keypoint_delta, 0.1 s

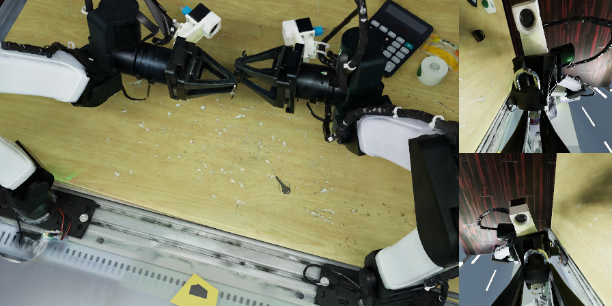R 21 655 466, -96 9 27, 9 100 -3, 32. L -5 654 443, 96 7 -26, 3 -98 -18, 14. Camera 854, 0 90 44, 100 0 0

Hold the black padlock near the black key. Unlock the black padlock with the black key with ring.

R494487500508579498510513497 L504485496497561505490532501
